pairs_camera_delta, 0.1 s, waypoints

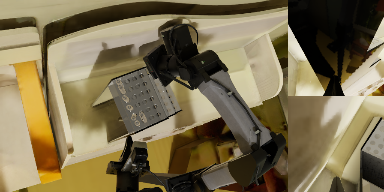R 10 -89 915, -52 -8 85, 49 79 38, 0. L -42 123 842, 0 -86 51, 95 16 28, 0. Camera 1025, 28 -21 -94

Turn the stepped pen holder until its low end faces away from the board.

R: position x=+38 y=+31 z=+16 rotation rx=-4.6 ry=+2.2 rz=-2.3 | L: position x=-30 y=-31 z=-5 rotation rx=-1.8 ry=+2.3 rz=-0.1
